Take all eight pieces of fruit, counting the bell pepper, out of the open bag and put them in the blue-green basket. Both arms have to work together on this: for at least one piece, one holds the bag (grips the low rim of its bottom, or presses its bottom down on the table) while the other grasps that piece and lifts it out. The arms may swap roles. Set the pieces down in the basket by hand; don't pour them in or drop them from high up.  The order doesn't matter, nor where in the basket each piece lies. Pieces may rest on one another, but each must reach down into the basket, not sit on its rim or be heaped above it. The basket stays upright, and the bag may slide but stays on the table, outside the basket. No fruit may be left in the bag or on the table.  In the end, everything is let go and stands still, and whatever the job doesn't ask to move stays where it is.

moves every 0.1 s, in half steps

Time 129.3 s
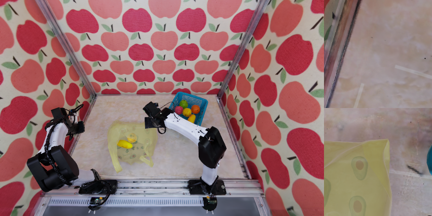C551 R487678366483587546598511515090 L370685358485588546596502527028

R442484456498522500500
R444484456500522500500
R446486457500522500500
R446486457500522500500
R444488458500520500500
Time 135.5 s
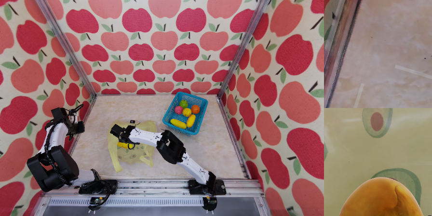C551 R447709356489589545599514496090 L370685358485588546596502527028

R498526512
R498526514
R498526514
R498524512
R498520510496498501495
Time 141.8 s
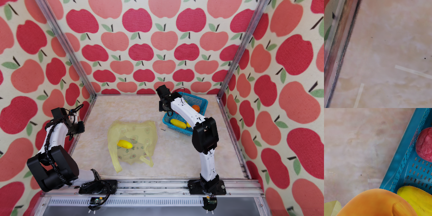C551 R509675396498586550600501502055 L370685358485588546596502527028

R561428546520490503500
R559422550522490504500
R556416554523490506500
R556416556525490506500
R556424556524490504500
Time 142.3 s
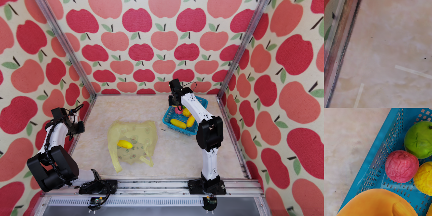C551 R525671406498584554600500504056 L370685358485588546596502527028

R558440556522490504500
R557450558520490503500
R555474560518490501500
R553492559516490501500
R547512558516490501500
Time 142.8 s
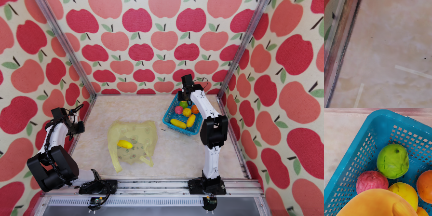C551 R538669414497582558600499506055 L370685358485588546596502527028

R544520556516490501500
R538534551516492501500
R533548546514492500500
R525560543514492502500
R522562540514494502500
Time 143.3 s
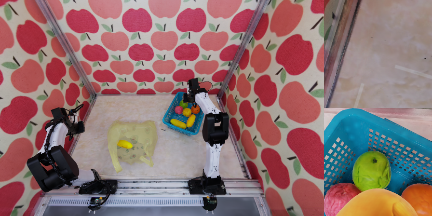C551 R549680421497581559600497508055 L370685358485588546596502527028

R516556537514494502500
R510546536516496503500
R503524531516496503500
R500516526516496503500
R500512524513496504500
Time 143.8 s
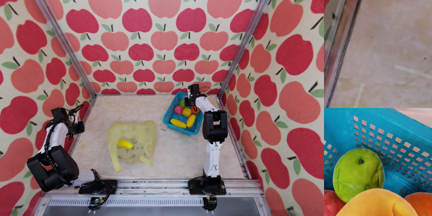C551 R553693424496580560599497510055 L370685358485588546596502527028

R502514523512498504500
R503518521510498504500
R501516516510498504500
R500510514510498504500
R498506514510498502500
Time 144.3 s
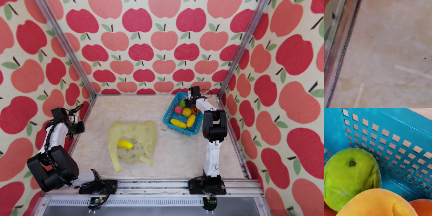C551 R554698425496579561599497510055 L370685358485588546596502527028

R498504514510500502500
R498506514508500501500
R500506512508500503500
R500502510508500503518
R498496510508500501518
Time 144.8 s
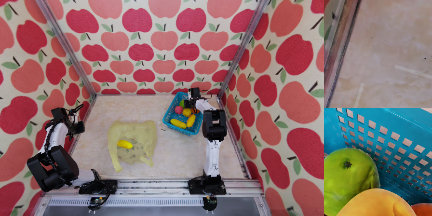C551 R555701426496579562599497510067 L370685358485588546596502527028

R496492510508498501511
R495492507508498501500
R495492507506498503500
R495492505506500503500
R495492505506500503500
R495492505506500503500
R495492505506500503500
R495492505506500503500
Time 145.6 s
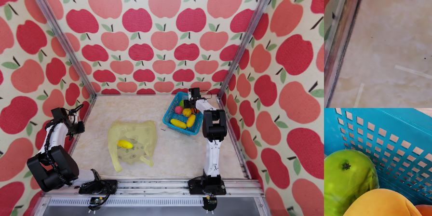C551 R555701426496578562599497510072 L370685358485588546596502527028

R495492505
R495492505
R495492503
R495492503
R495492503
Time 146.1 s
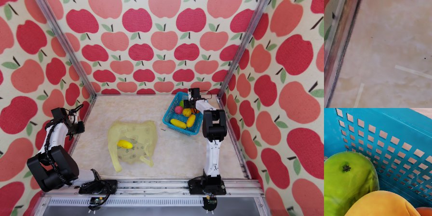C551 R555701427495577563599497511072 L370685358485588546596502527028

R498492502
R498492502
R498492502
R498492502
R498492502
R498492502
R498492502
R498492502
R498492502
R498494502
R498494502
R498494500
R498482498
R499470494
R500448490
R501426484
R499398480
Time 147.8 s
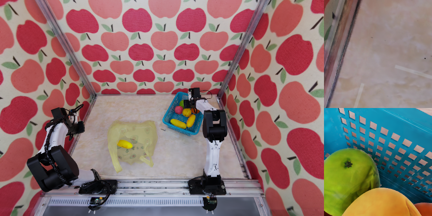C551 R555699425495578562599498511072 L370685358485588546596502527028

R497376479
R486372473506496499500
R476380464504494501500
R460406449498490500500
R443424442496486499500
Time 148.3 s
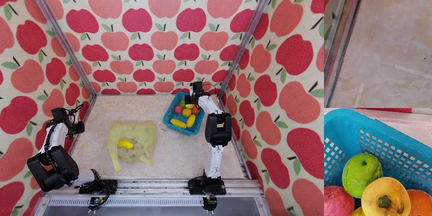C551 R552681420494577564599498512072 L370685358485588546596502527028

R429442436496482499500
R428454434496480499500
R430470430494478497500
R432482430492478497500
R430490432490476496500
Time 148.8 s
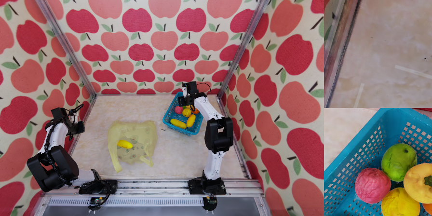C551 R538675410485578561597499524072 L370685358485588546596502527028

R428492432491476494500
R428492432493474495500
R430492430493474495500
R432492430495472495500
R434492432495472495500
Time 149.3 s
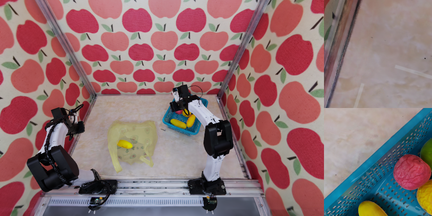C551 R523676399477580555592499539072 L370685358485588546596502527028

R434494432493470495500
R432494432493470495500
R432494430493468493500
R435496429493468493500
R435494429493468493500
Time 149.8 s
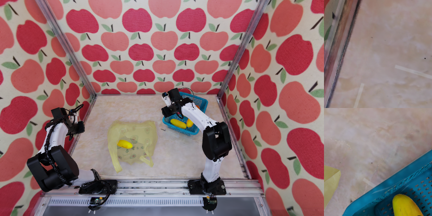C551 R509676390470582548584499554072 L370685358485588546596502527028

R437496429493468493500
R437496429493468493500
R437494429493468493500
R436492431495470493500
R436492433495470493500
